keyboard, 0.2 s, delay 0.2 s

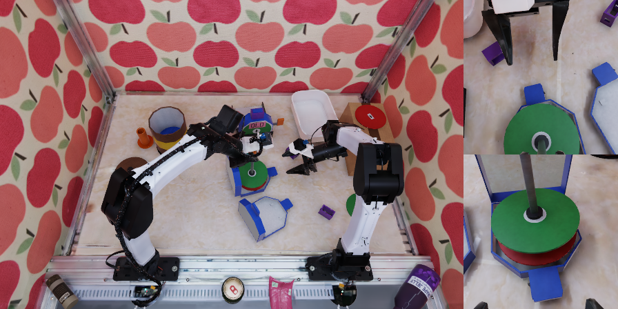R 211 868 483, -86 50 -8, -10 -1 100, 65. L 82 765 450, 68 72 13, 7 11 -99, 20. Camera 963, 1 86 51, 100 -1 0

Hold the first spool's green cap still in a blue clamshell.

L> d2 w5 k1 j1 x20
